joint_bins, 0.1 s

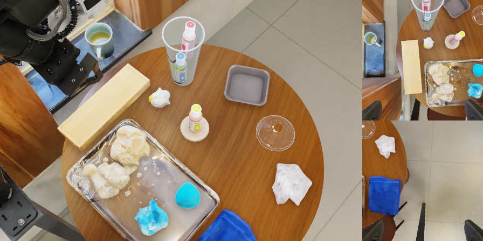R joints -7 76 92 -81 -6 -8, 279 -325 290, 43 6 -90, 6 -100 -3, 92. L joints -17 77 99 -84 -8 -14, 272 252 322, 48 0 -88, -2 -100 -1, 94. Camera 140 -116 851, 29 29 -91, 70 -72 0

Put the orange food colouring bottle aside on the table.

145 123 114 142 132 138 232 128 128 128 128 128 128 255
